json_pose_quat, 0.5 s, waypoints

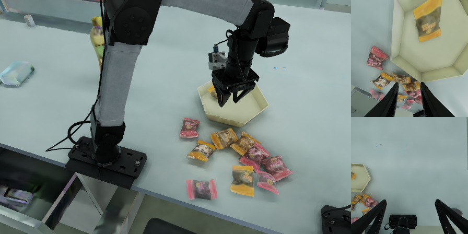R 271 -353 307, 45 1 -89, 2 -100 0, 95. L 223 44 95, -3 4 -100, 64 -76 -5, 44. Camera -279 25 551, 64 22 -73, 32 -95 -1
{"right": {"position": [0.271, -0.353, 0.307], "rotation": [0.001, -0.973, -0.008, -0.232], "gripper": 0.095}, "left": {"position": [0.223, 0.044, 0.095], "rotation": [0.023, -0.939, -0.343, 0.005], "gripper": 0.044}}

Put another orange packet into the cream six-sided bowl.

{"left": {"position": [0.073, -0.026, 0.093], "rotation": [0.005, -0.994, -0.105, -0.002]}}
